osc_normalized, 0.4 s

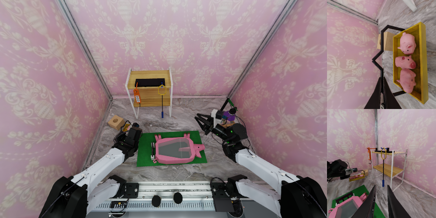R 308 -125 291, 61 78 12, 79 -62 -1, 25. L 278 339 138, 62 63 -46, -11 -52 -85, 6. Camera -51 64 797, 63 0 -77, 0 -100 0

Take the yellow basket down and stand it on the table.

[0.000, 0.000, 0.000, 0.000, 0.000, 0.000, 0.47, -0.004, 0.000, -0.081, 0.009, 0.002, 0.003, 1.00]
